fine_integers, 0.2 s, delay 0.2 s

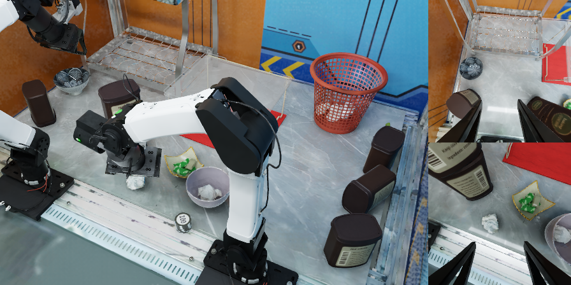R 77 18 106, 48 20 -85, 36 -93 -1, 77. L 260 334 252, 58 5 -81, 9 -100 0, 57. Camera -437 -434 807, 66 32 -68, 44 -90 0
7742,1834,10596,-28722,-5288,-8047,7741,25958,33393,25206,-29629,-1248,-9462,5697

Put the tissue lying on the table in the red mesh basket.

6236,4504,9397,-28120,-5051,-9052,7836,25940,33379,25219,-29628,-1239,-9464,5738
